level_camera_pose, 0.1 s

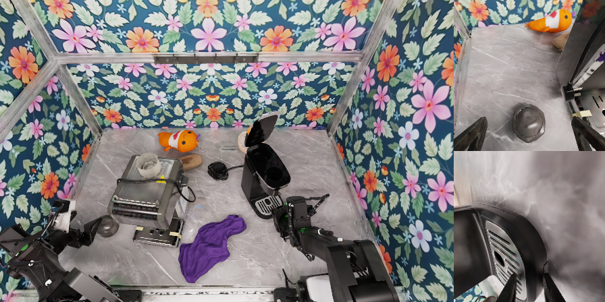R 177 878 399, -25 74 62, 28 67 -68, 25. L -457 750 331, 23 47 85, 97 -1 -25, 90. Camera 904, 0 78 63, 100 1 0
R544719350475574562528567432025 L386688333523547585597499475090

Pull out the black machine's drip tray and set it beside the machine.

R545720347471568568526574437000 L386688333523547585597499475091
